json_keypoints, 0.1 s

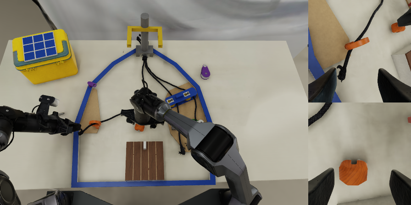R 293 16 54, 0 0 -100, -24 -97 0, 64. L 258 264 132, 21 -57 -79, -38 -79 47, 47. Camera 9 14 857, 42 -5 -90, -2 -100 5
{"right": {"points": [292.9, 16.2, 174.3, 303.5, 57.2, 54.4, 282.9, -24.3, 54.2]}, "left": {"points": [233.2, 332.3, 227.0, 245.6, 236.9, 147.7, 271.3, 290.5, 115.9]}}

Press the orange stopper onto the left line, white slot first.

{"right": {"points": [284.7, 28.3, 165.4, 292.9, 67.7, 44.7, 271.4, -14.4, 46.2]}, "left": {"points": [217.9, 346.1, 217.5, 238.2, 247.8, 143.6, 265.9, 300.3, 111.9]}}
